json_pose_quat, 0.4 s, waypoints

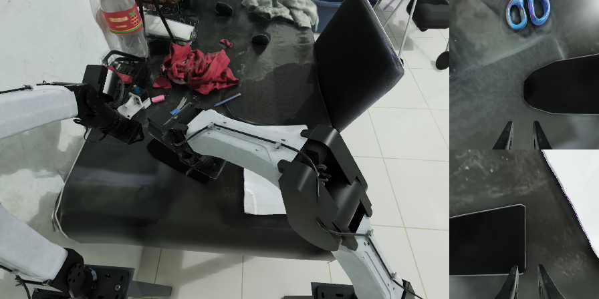R 300 42 63, 29 -14 -95, -44 -90 0, 23. L 382 271 68, 30 -14 -94, -43 -90 -1, 22. Camera 3 -30 615, 53 6 -84, 7 -100 -3
{"right": {"position": [0.300, 0.042, 0.063], "rotation": [0.034, 0.961, -0.223, 0.158], "gripper": 0.023}, "left": {"position": [0.382, 0.271, 0.068], "rotation": [0.035, 0.961, -0.219, 0.166], "gripper": 0.022}}

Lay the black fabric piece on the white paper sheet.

{"right": {"position": [0.300, 0.040, 0.061], "rotation": [0.046, 0.959, -0.225, 0.167], "gripper": 0.022}, "left": {"position": [0.381, 0.267, 0.063], "rotation": [0.040, 0.962, -0.217, 0.161]}}
